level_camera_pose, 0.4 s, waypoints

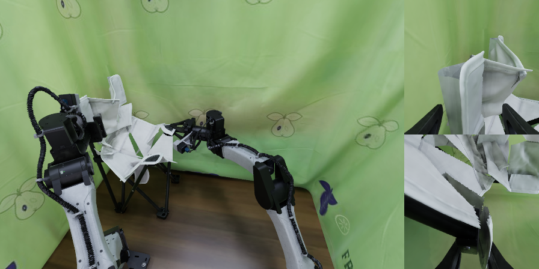R -118 498 709, -96 1 28, -3 -100 -8, 29. L -351 343 544, -21 1 98, 98 0 21, 71. Camera 799, 0 60 80, 100 0 0
R470624427404501528497400492029 L412586386479501598598500521071

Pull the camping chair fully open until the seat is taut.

R471625427404501528497400494023 L412586386479501598598500521058
